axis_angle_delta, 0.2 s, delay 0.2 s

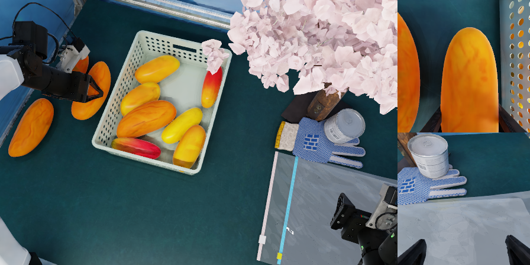R 371 -309 59, 81 1 -59, 1 -100 -1, 92. L 443 394 47, 34 -30 -89, 0 -95 32, 55. Camera 161 6 762, 35 11 -93, 31 -95 0

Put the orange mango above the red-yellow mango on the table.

right gripper: 9.2
left position: -1.8 -0.3 2.2; rotation: -0.53 0.84 -0.14 4.2; gripper: 7.0
